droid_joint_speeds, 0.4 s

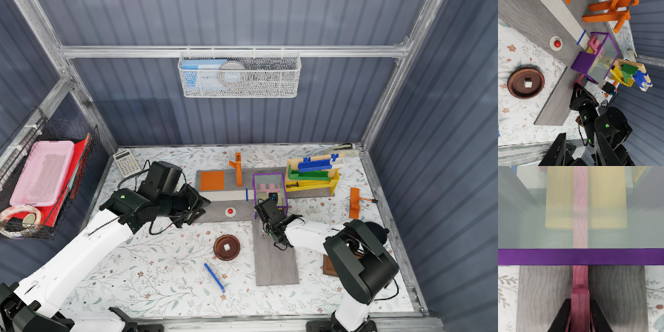R joints 35 99 50 -13 17 29, 331 -127 37, 52 2 -85, 3 -100 -1, 14. L joints -32 79 76 -49 13 -77, 285 81 258, 40 -52 -75, 51 -55 66, 25. Camera -113 -45 925, 63 0 -78, -2 -100 -1

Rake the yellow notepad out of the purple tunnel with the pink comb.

[0.04, -0.06, -0.06, -0.02, -0.02, 0.06, 0.85, 0.00, 0.00, 0.00, 0.00, 0.00, 0.00, 0.71]
